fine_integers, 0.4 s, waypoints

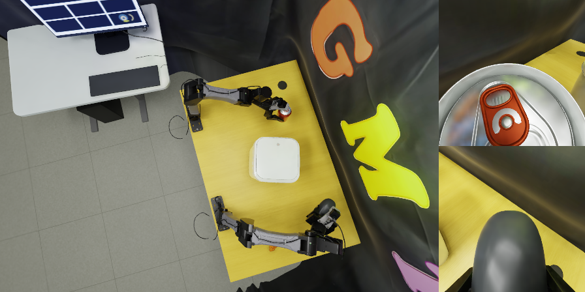R 477 -381 287, 68 41 -60, 60 -79 13, 64. L 460 120 233, 74 -60 -30, -63 -78 -1, 65. Camera 59 -96 1330, 3 13 -99, 96 -27 0
47659,-38144,28680,-25034,-9346,-13069,6377,46001,12019,23320,21250,-7645,15692,6544

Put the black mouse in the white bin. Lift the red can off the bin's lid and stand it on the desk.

46324,-37184,36093,-25126,-8839,-15308,5708,47170,13182,9999,21430,-7987,15077,5867
